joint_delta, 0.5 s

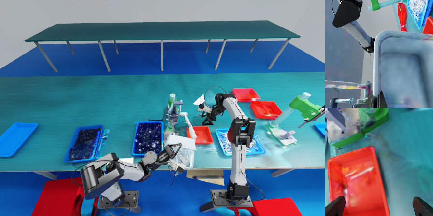R joints -3 138 130 -86 -37 -78, 458 -234 125, -2 60 -80, 96 -22 -19, 92. L joints -58 88 21 74 0 103, 214 -32 219, 53 -84 11, 25 3 -97, 6. Camera -107 59 876, 68 0 -74, -1 -100 -1

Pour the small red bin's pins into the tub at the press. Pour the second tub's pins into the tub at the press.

R500493495505509519501 L494528492511513519494
